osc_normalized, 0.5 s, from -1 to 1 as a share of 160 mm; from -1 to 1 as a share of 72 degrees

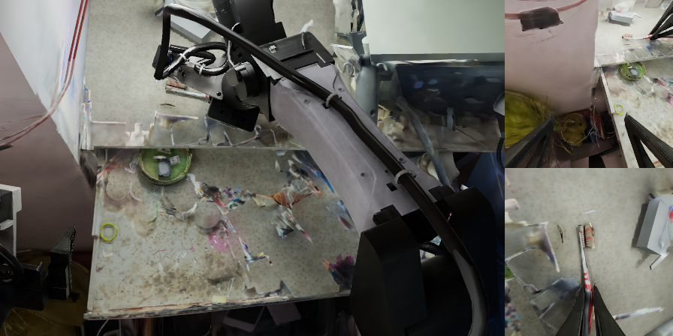R 497 -27 62, 35 23 -91, 91 -30 28, 10. L 296 211 93, 80 -15 -58, -18 -98 0, 91. Camera 147 3 718, 34 -10 -93, -3 -100 9

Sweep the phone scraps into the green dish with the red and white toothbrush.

[-0.216, 0.048, -0.002, 0.000, 0.000, 0.000, 1.00, 0.000, 0.000, 0.000, 0.000, 0.000, 0.000, -1.00]
